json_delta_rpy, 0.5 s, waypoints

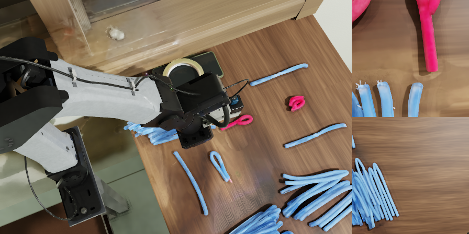R 280 -272 313, 48 -3 -88, -3 -100 1, 92. L 301 207 14, 36 -2 -93, -8 -100 -1, 4. Camera 154 4 758, 13 32 -94, 92 -38 0

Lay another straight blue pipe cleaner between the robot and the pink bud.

{"right": {"rotation": {"roll": 0.0, "pitch": -0.1, "yaw": 0.0}}, "left": {"position": {"x": 3.9, "y": -0.2, "z": 24.2}, "rotation": {"roll": -0.2, "pitch": -4.8, "yaw": 0.0}, "grip": 0.00}}
